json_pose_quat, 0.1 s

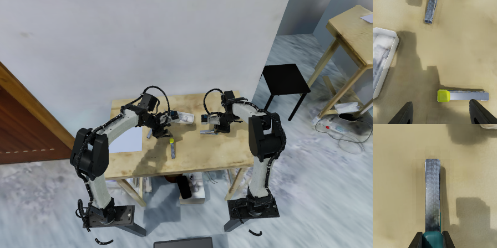R 384 -195 53, 8 34 -94, 99 -11 4, 20. L 355 41 119, 8 -60 -80, -99 -13 -1, 58. Camera -166 -30 959, 55 -1 -84, -5 -100 -2
{"right": {"position": [0.384, -0.195, 0.053], "rotation": [0.102, -0.731, -0.658, -0.147], "gripper": 0.020}, "left": {"position": [0.355, 0.041, 0.119], "rotation": [0.208, 0.711, -0.627, 0.241], "gripper": 0.058}}

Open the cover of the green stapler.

{"right": {"position": [0.368, -0.180, 0.053], "rotation": [0.149, -0.664, -0.720, -0.131], "gripper": 0.000}, "left": {"position": [0.356, 0.037, 0.114], "rotation": [0.224, 0.703, -0.631, 0.240]}}
